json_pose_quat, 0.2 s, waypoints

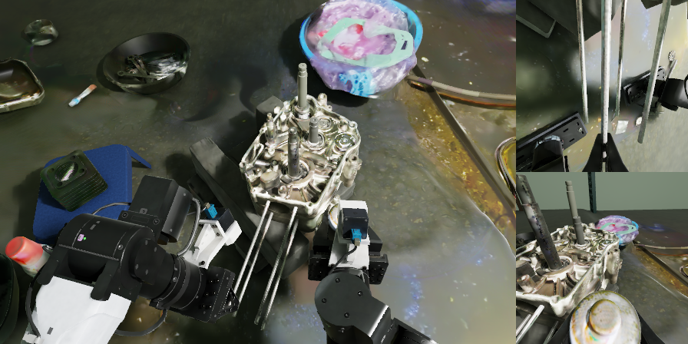R 246 -84 252, 99 -4 -14, -4 -100 0, 47. L 121 83 220, 2 -48 -88, -29 -84 45, 5. Camera -15 -7 738, 58 10 -81, 6 -99 -8
{"right": {"position": [0.246, -0.084, 0.252], "rotation": [0.012, 0.754, -0.014, 0.657], "gripper": 0.047}, "left": {"position": [0.121, 0.083, 0.220], "rotation": [0.242, 0.959, -0.139, 0.045], "gripper": 0.005}}

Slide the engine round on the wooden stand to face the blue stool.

{"right": {"position": [0.238, -0.053, 0.249], "rotation": [-0.044, 0.763, 0.027, 0.644], "gripper": 0.001}, "left": {"position": [0.139, 0.110, 0.222], "rotation": [0.187, 0.970, -0.134, 0.077], "gripper": 0.000}}
